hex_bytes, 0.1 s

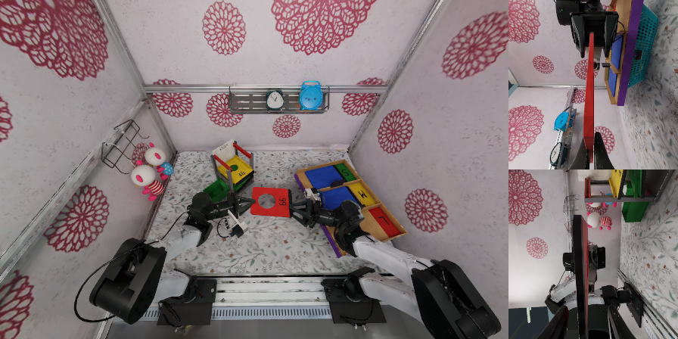R 138 585 292, -97 2 25, 1 100 -2, 40. L -8 580 324, 96 0 27, 0 100 -1, 6. Camera 800, 0 77 64, 100 0 0

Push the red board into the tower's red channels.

8008008008048037F8FFF7F98098017FF7F5801FFF
